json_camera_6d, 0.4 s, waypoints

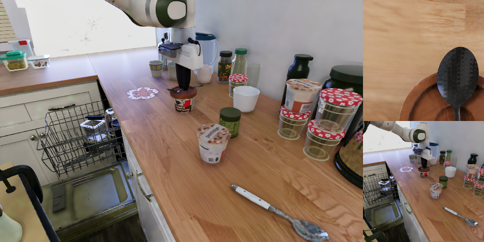R 8 -136 783, 3 86 52, -53 -43 73, 23. Camera 384, -2 -86 -51
{"arm": {"position": [0.008, -0.136, 0.783], "rotation": [-0.849, 0.292, -0.440, -0.527, -0.426, 0.735], "gripper": 0.023}}

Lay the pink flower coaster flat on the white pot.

{"arm": {"position": [0.002, -0.168, 0.768], "rotation": [-0.839, 0.293, -0.458, -0.543, -0.420, 0.727], "gripper": 0.023}}
